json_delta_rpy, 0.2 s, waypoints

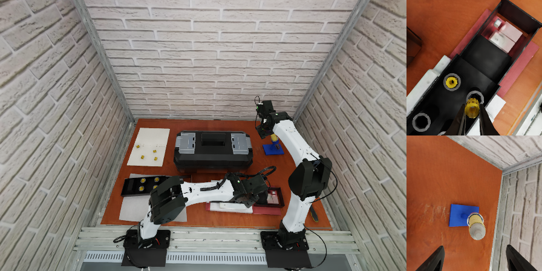R 473 -290 222, 49 -40 -77, 17 -83 54, 67. L 172 -154 104, 28 -40 -88, -81 -58 1, 15. Camera -118 60 895, 63 0 -78, 1 -100 1

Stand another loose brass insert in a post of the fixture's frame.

{"right": {"position": {"x": 0.1, "y": 0.1, "z": 0.1}, "grip": 0.71}, "left": {"position": {"x": -2.1, "y": 0.1, "z": -12.4}, "rotation": {"roll": 0.4, "pitch": -0.4, "yaw": -0.6}, "grip": 0.09}}
